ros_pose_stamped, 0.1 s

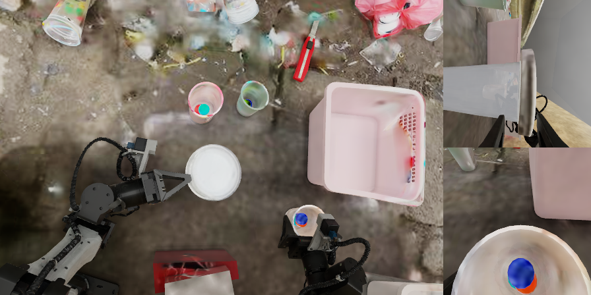R 331 -251 71, 78 23 -58, 25 -97 -4, 94. L 323 75 151, 56 -82 -3, 5 1 100, 35. Camera 279 99 856, 20 -11 -98, 32 -93 17
right_pose: {position: {x: 0.3306, y: -0.2510, z: 0.0707}, orientation: {x: -0.883, y: -0.105, z: -0.451, w: 0.074}}
right_gripper: {position: 0.0940}
left_pose: {position: {x: 0.3232, y: 0.0754, z: 0.1515}, orientation: {x: 0.679, y: 0.228, z: 0.191, w: 0.672}}
left_gripper: {position: 0.0351}

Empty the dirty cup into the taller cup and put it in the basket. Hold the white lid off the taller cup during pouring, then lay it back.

right_pose: {position: {x: 0.3329, y: -0.2573, z: 0.0686}, orientation: {x: -0.886, y: -0.099, z: -0.450, w: 0.057}}
right_gripper: {position: 0.0890}
left_pose: {position: {x: 0.3302, y: 0.0741, z: 0.1555}, orientation: {x: 0.681, y: 0.223, z: 0.195, w: 0.670}}
left_gripper: {position: 0.0303}
